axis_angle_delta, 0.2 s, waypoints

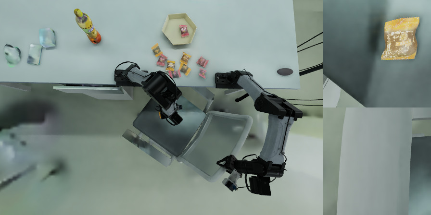R -502 -180 110, -20 47 -86, 67 70 24, 35. L -198 106 -134, 4 6 -100, -98 -20 -5, 59. Camera -254 200 850, 8 -8 -99, 0 -100 8

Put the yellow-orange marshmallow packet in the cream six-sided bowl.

right gripper: 0.0
left position: -1.7 -1.0 -1.8; rotation: -0.58 0.46 -0.68 4.5; gripper: 6.0
